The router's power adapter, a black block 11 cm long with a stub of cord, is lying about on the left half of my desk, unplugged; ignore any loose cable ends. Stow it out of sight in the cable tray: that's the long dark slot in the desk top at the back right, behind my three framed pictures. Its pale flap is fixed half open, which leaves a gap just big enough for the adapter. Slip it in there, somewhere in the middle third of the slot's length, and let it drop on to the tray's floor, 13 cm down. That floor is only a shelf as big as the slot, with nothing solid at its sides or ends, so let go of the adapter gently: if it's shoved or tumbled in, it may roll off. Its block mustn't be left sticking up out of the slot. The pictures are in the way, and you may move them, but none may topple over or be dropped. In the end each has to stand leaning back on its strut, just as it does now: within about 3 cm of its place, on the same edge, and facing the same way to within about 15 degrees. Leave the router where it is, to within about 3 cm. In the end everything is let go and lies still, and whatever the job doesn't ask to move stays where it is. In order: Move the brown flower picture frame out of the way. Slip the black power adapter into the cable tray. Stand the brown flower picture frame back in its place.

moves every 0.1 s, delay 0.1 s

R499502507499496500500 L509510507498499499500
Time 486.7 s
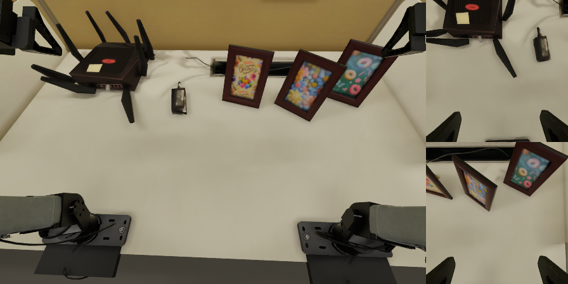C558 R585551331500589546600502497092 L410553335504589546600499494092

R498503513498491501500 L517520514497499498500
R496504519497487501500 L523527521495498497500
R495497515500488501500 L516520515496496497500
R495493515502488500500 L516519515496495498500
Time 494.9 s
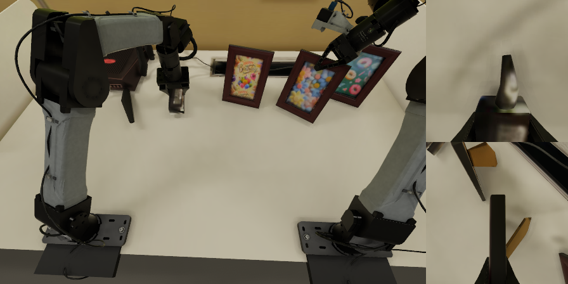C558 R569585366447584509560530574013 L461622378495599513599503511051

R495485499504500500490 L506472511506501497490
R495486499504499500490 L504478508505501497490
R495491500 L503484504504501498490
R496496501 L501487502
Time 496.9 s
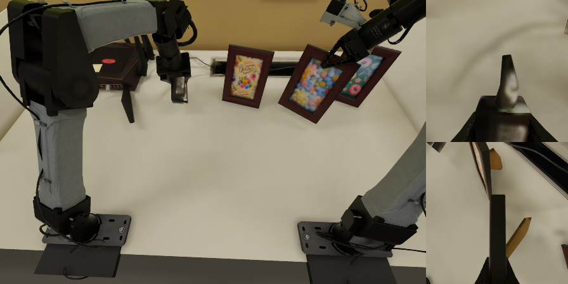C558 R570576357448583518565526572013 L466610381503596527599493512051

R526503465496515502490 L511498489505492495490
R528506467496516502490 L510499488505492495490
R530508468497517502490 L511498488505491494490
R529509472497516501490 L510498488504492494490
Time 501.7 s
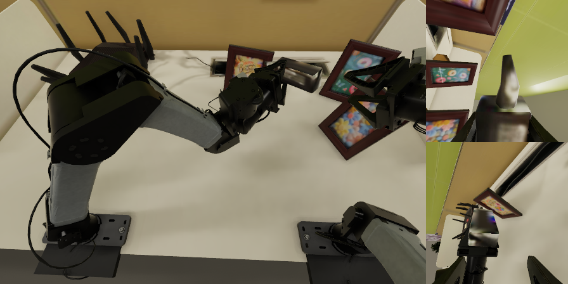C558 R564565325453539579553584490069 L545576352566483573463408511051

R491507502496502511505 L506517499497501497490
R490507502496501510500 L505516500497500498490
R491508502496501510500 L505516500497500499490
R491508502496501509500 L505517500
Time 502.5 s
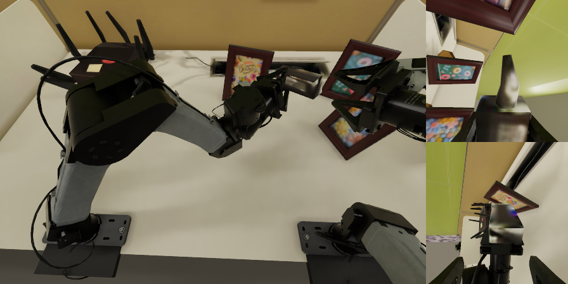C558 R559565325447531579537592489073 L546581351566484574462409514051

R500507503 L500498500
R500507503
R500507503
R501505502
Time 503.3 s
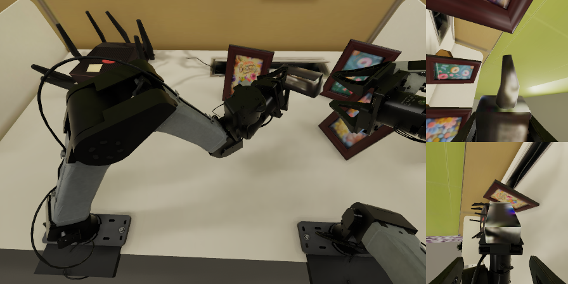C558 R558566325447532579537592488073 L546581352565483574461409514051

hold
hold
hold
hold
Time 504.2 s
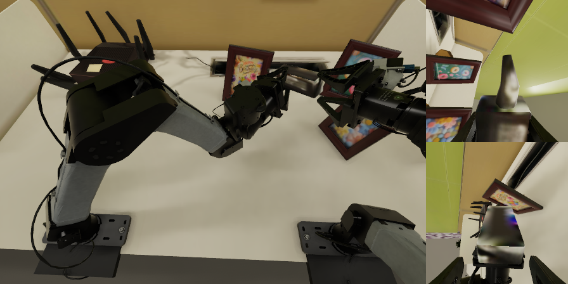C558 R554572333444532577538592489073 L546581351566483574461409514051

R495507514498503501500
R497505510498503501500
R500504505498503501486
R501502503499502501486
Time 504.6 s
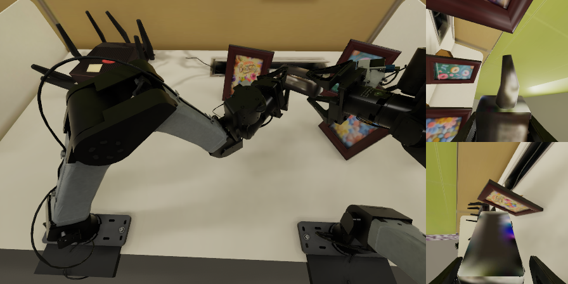C558 R552574337445533577538592488067 L546581351566483574461409514051

R501500501499502501493
hold
hold
hold
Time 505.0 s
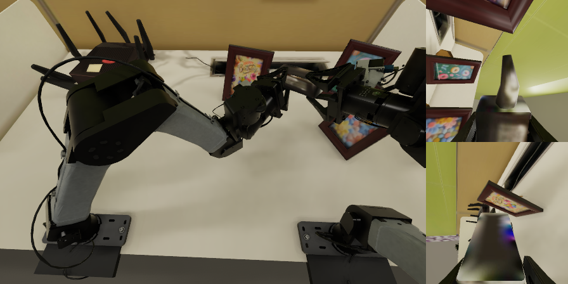C558 R552574337446533577537592487060 L546581352565483574461409514051

R501501500499501500460
R501501500499501500460
R502501500499501500460 L499497501
R502501500499501500460 L499497501
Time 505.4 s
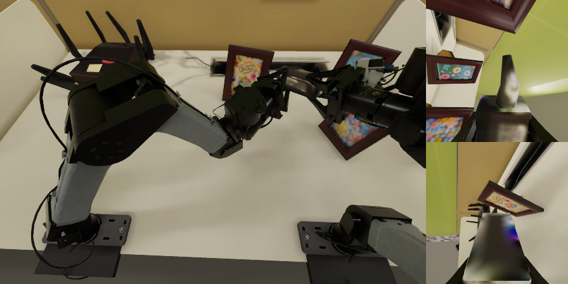C558 R552573337446532577537592487051 L547581351566484574462409514051

R502501500499501500460 L499497501
L499497501500500499527
L499497501500500499527
L499497501500500499522
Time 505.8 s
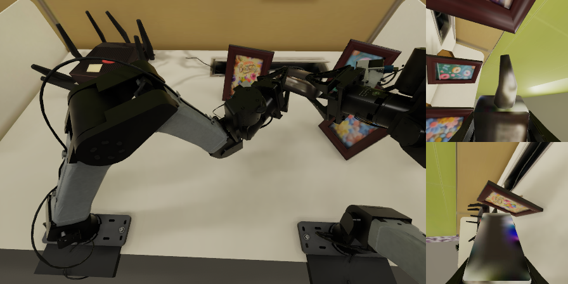C558 R553575337447535577537591483051 L547581351566483574461409514076

R499494501503499500490
R498494501503498500490
R498494501503498500490
R498494501503499500490 L491502489
R498495501503499500490 L481505477
R499496500 L473509469
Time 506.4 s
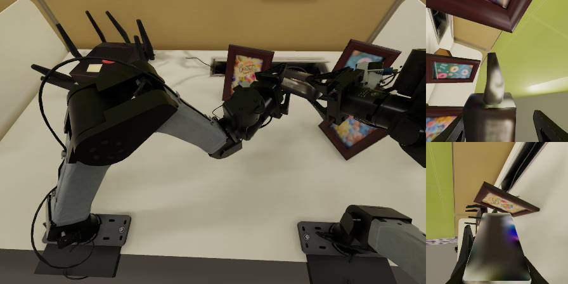C558 R553575338447534578537592485051 L544581349565481573459410513077

R505500502502499493490 L469508484500497507500
R511502504503499487490 L465507502500495512500
R511502505503499484490 L467505511501494512500
R514496508506499482490 L465504523502492514500
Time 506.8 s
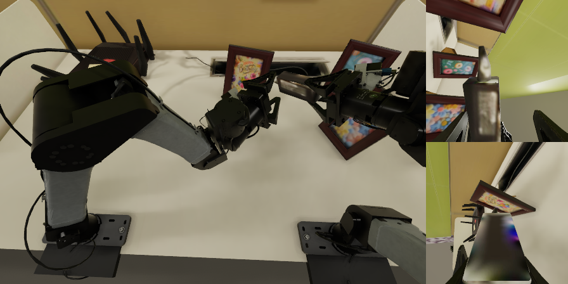C558 R554579337449540576544588483051 L535580345565484574463408513077

R515489511507498481490 L465508529501492517500
R516486513508498479490 L464509532501492519500
R516487514508497478490 L462507530502493518500
R516488514508497478490 L462507527502494518500
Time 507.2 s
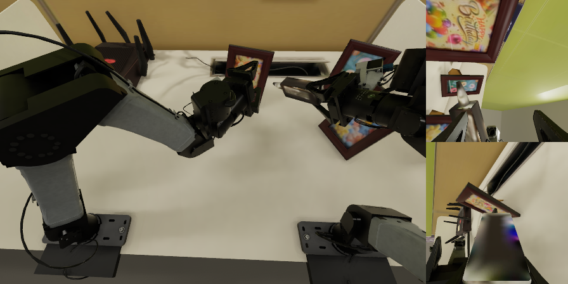C558 R557581339455547576559580485051 L524580355559493580475404510077

R517490515507497478490 L462509525501495519500
R518491518507497476490 L474510516500497515500
R519493521507497473490 L486509507501499510500
R519495526507497471490 L495511500500501507500
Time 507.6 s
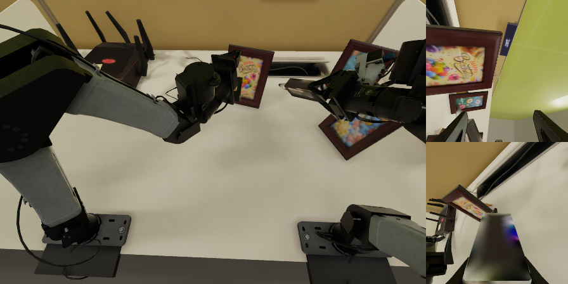C558 R561583343463554575574566489051 L515579362556498583485402508077

R517498530506497469490 L496514499499501506500
R513500537506497470490 L495514499499500506500
R507500543507496471490 L495514500499500506500
R506496538507497477490 L496510501499500505500
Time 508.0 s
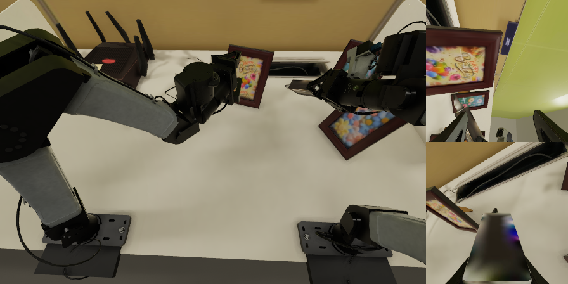C558 R564589352476562575590543493051 L515581361557500582488401509077

R503497538506498479490 L496506502
R501497542506499481490 L497503501
R498497546506498482490
R500495537505499485490
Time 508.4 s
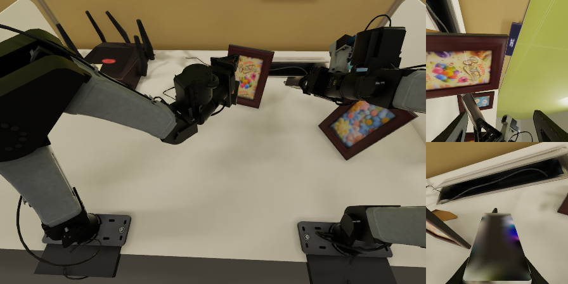C558 R563594363484564575596527497051 L514583362557503582491401509077

R501494532505500486490
R500491531506500488490
R499490531506500489490
R499491527505500490490
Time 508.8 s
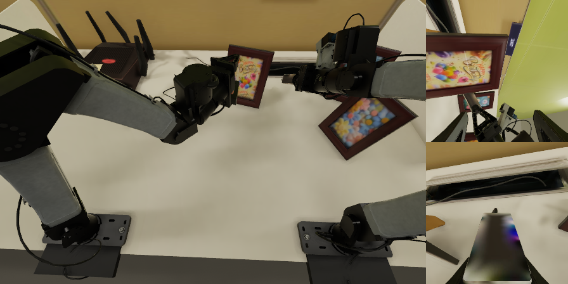C558 R563598370491565576599516498051 L514582361557502582491401509077

R499490523505500491490
R499488521505500493490
R499487520505500494490
R499486520505500494490
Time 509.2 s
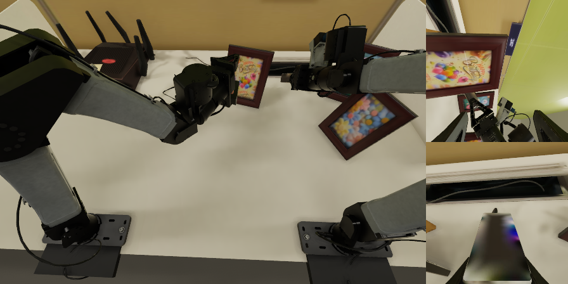C558 R563600374494565576599510499051 L514582361557502582491401509077

R498487519505500494490
R497487519505500495490
R498487517505500496490
R499486514504500497490
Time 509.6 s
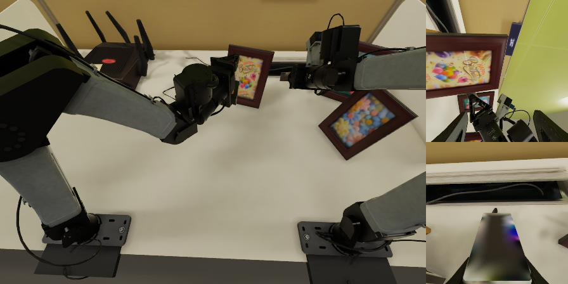C558 R562601376496565576600507500051 L514582361557503582491401509077

R499484512504500497490
R499484512504500497490
R499485511504500498490
R498486510504500498490
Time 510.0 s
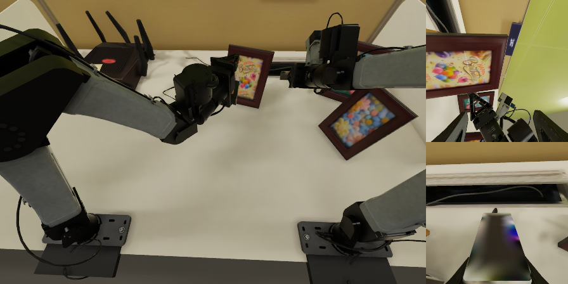C558 R562600378496564577600506500051 L514582361557503582491401509077

R498489507503500498490
R499494504
R500497502
hold
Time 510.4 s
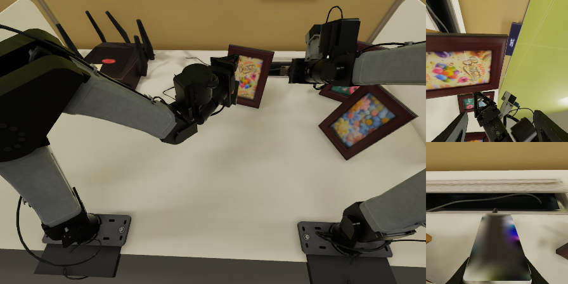C558 R562597379497562579600504500051 L514582361557503582491401509077

hold
hold
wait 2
R500508513
R500516526
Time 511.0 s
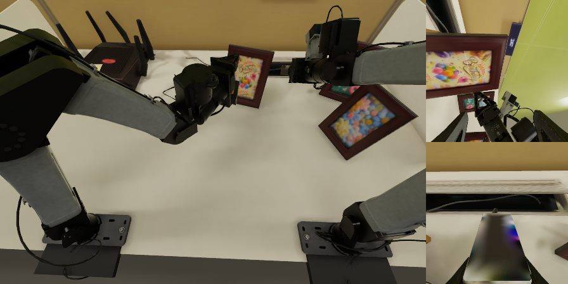C558 R562597380498562579600504500051 L514582361557503582491401509077

R500523534499500501490
R501517522
R501515522
R501514528
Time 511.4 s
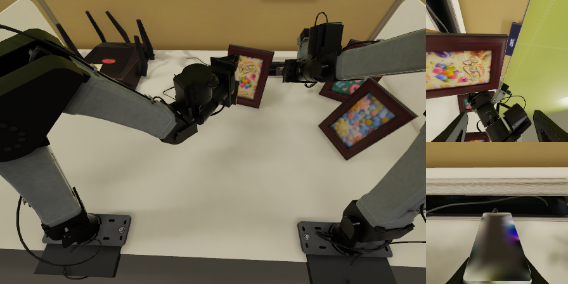C558 R561606389498564577600504500051 L514582361557503582491401509077

R501511525
R502517523
R502520527
R502514523
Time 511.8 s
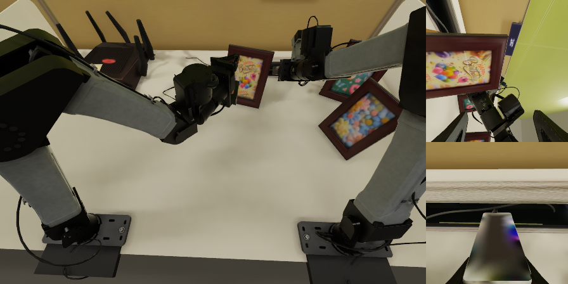C558 R560611399498563578600504500051 L514582361557503582491401509077

R502517523
R503518527
R504513524
R505517523
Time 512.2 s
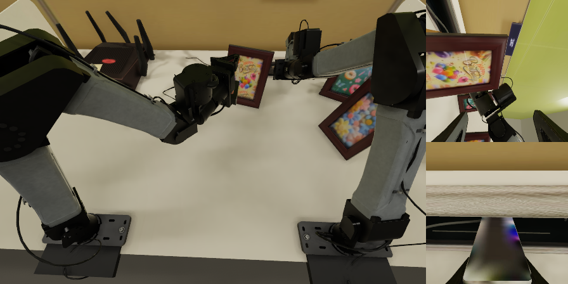C558 R559618407498563578600503500051 L514582361557503582491401509077

R505518526
R506520531
R506524529
R506517518
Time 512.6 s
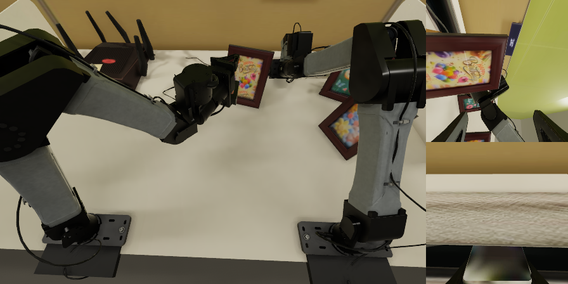C558 R559624417498562579600503500051 L514582361557503582491401509077

R507510507
R507502501
R506498501
R506499501
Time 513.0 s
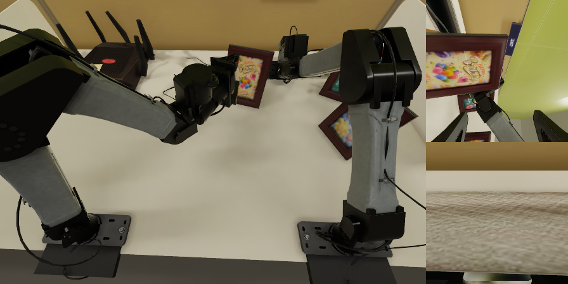C558 R559626419498562578600503500051 L514582361557503582491401509077

R506500500500500501516
R505500500500500501516
R503500499500500501514
R501504497
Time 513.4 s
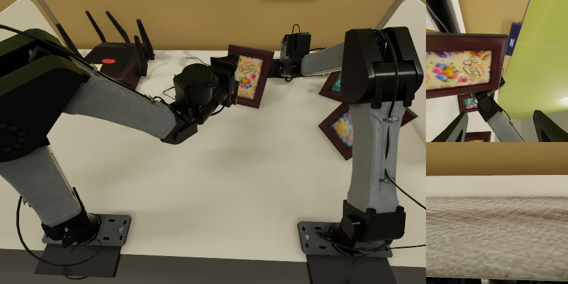C558 R561625420498561579600504500065 L514582361557503582491401509077

R499505496
R499505496
R500495483
R500485470
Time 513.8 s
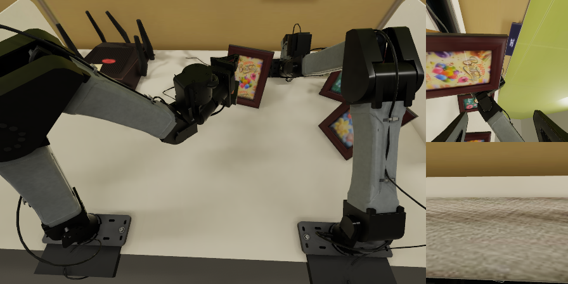C558 R561626419497561579600505500065 L514582361557503582491401509077

R500474460
R499460460
R499468474
R498482487
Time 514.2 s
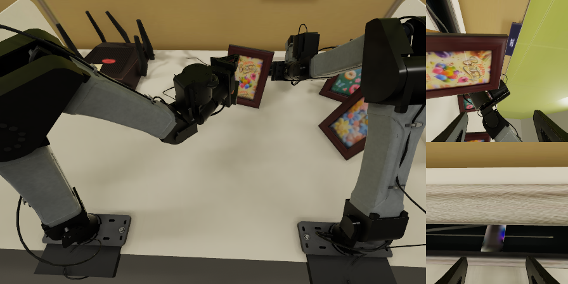C558 R562617408497562578600504500065 L514582361557503582491401509077

R498496493
R498504492
R498503492
R498503492
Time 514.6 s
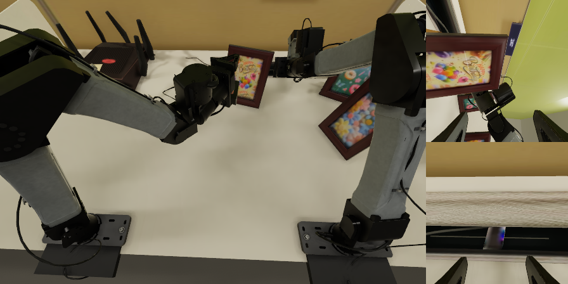C558 R562616407497562579600504500065 L514582361557503582491401509077

R499500495
R500495498
R500494500
R499495500
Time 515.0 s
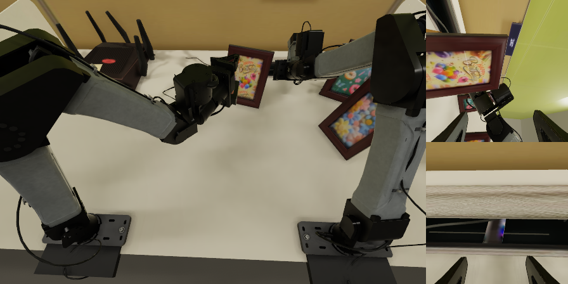C558 R562616406497562578600504500065 L514582361557503582491401509077

hold
hold
R500502499
R500502499
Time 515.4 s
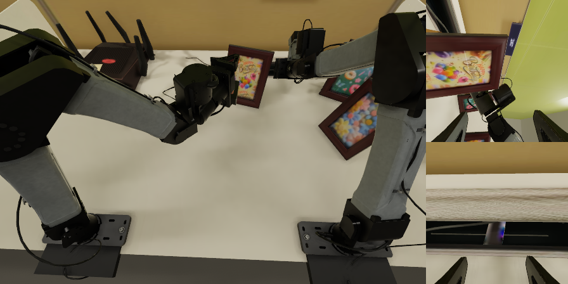C558 R562616406497562578600505500065 L514582361557503582491401509077

R500502499
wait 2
R500482488498498500500
R500462475496497501500
R499441469498496501500
R499429472501495502500
R499435470500495502500
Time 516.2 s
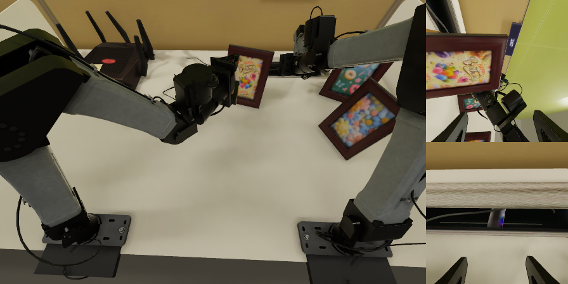C558 R561600396495566575600506501065 L514582361557503582491401509077

R498445468498494502500
R503449467496493501500
R508447467496493500500
R514451472497493498500
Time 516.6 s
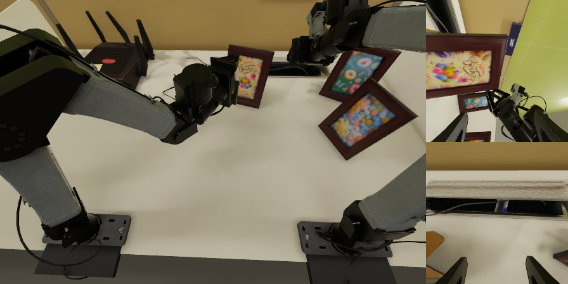C558 R562586380491574566600508505065 L514582361557503582491401509077

R517455477498492497500
R520464478497492496500
R513476490499493497500
R515481489499492497500
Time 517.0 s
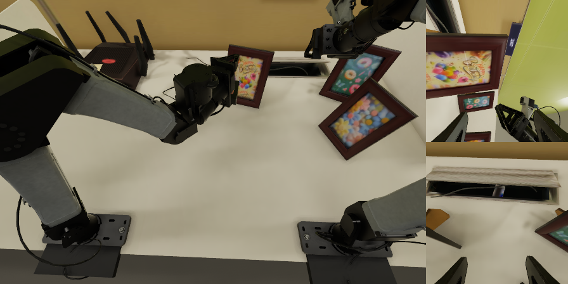C558 R568576370490579560599507508065 L514582361557503582491401509077

R519485483495491497500
R527485476494491496500
R519482489499492496500
R517482488500491498496
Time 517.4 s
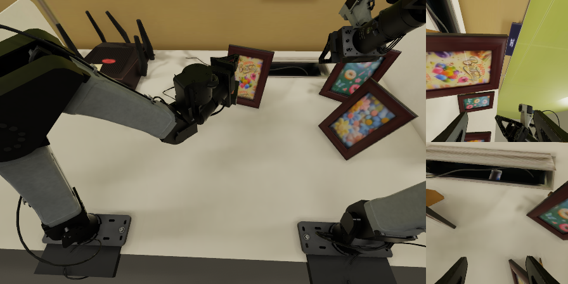C558 R576575361489586551599506511065 L514582361557503582491401509077

R520485483498490500500
R527486477496491501500
R518484488500491500500
R516484489502490501500
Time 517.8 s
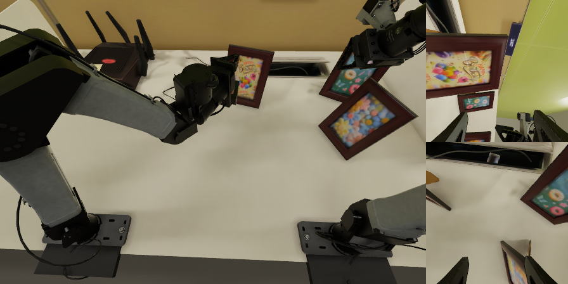C558 R583574353486590542599508514062 L514582361557503582491401509077

R519486483501490503500
R526486476499490504500
R518485487502491502500
R516486490504490503500
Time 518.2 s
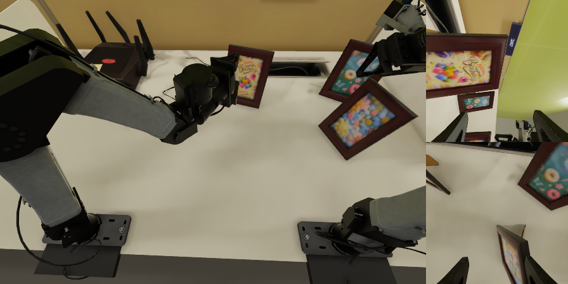C558 R591572344481591536598513517062 L514582361557503582491401509077

R519488484503490505500
R526489477503491507500
R519490489505491505500
R518492490506491505494
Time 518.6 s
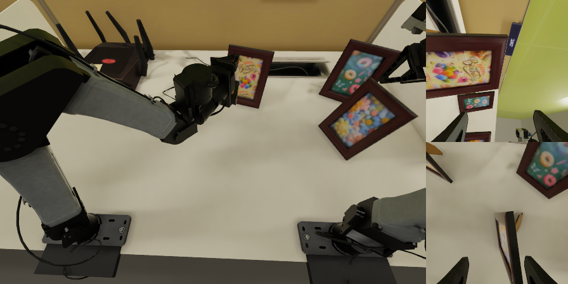C558 R598570334474590534596520520062 L514582361557503582491401509077

R519493487506491507494
R523494485505492508500
R521496491506492507500
R512505501506492505500
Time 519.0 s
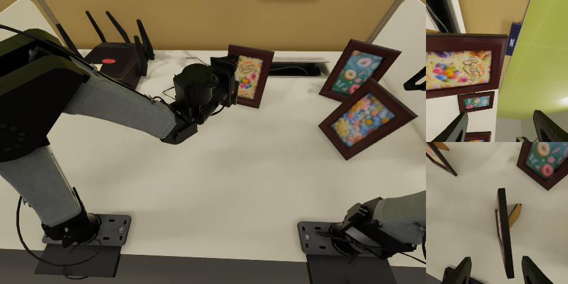C558 R604568327467588535594526523057 L514582361557503582491401509077

R506511507506493504500
R501515508504495505500
R501518507503497505500
R501516506502497505500
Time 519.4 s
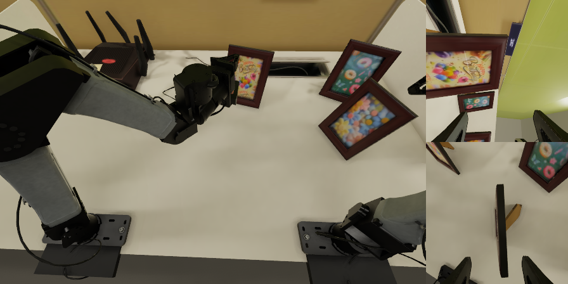C558 R604571327464586536592527528057 L514582361557503582491401509077

R500514505502498505500
R501513505503498504500
R501513504502498504500
R501511504502498504500
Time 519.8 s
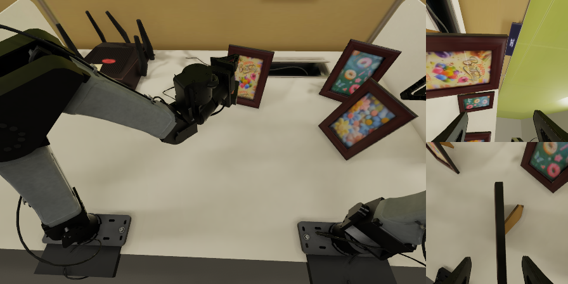C558 R604575327462585536592528529057 L514582361557503582491401509077

R501507504503499503500
R502505504502499503500
R501503504502499503500
R502502504502499503500
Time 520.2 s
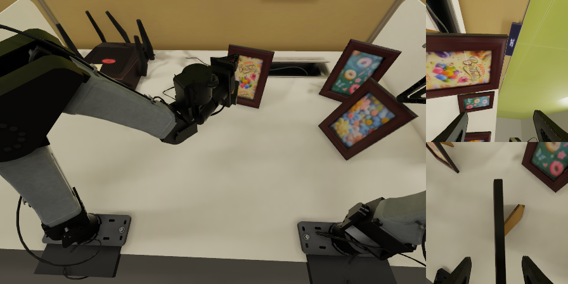C558 R604576327462585536591529529057 L514582361557503582491401509077

R502502504502499503500
R502502504502499503500
R501502504502499502500
R501503503
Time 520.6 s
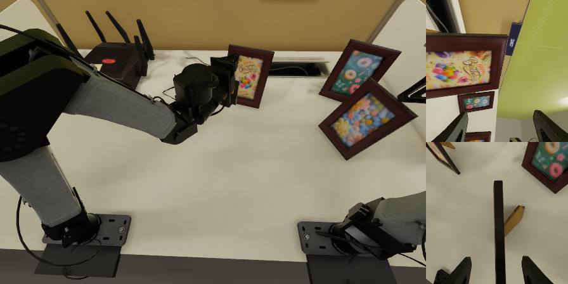C558 R604576328460584538591529530057 L514582361557503582491401509077

R501503503
R502503502
R501502501
hold
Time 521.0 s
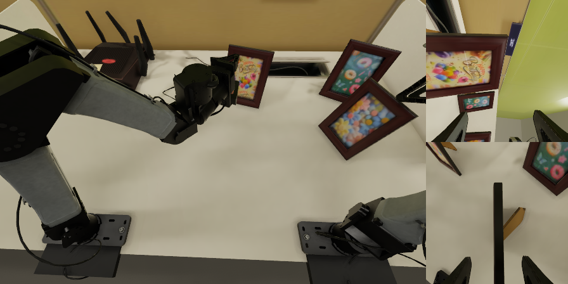C558 R604576328459583537590531530057 L514582361557503582491401509077

hold
hold
R496510504500500500492
R492520509500500500492
R486528510499500502489
